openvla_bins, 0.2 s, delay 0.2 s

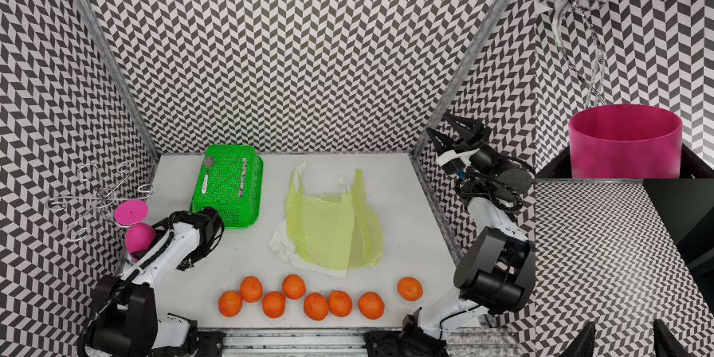R 415 -130 670, -73 -66 16, 25 -48 -84, 50. L -336 172 753, -94 3 34, -23 67 -70, 80. Camera 903, -1 -63 -78

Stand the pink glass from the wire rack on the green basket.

128 128 128 128 128 128 135 128 128 128 128 128 128 201
